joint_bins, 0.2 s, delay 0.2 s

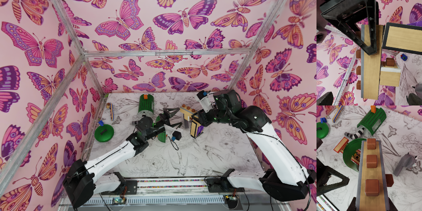R joints 34 74 98 -69 -6 4, 256 -114 352, 52 49 -70, 57 -81 -14, 31. L joints -46 72 48 26 16 68, 258 -31 335, 46 -89 5, -30 -21 -93, 93. Camera -105 73 888, 62 0 -78, -2 -100 -1

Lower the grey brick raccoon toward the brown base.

119 131 131 124 128 148 0 128 126 112 145 124 103 251
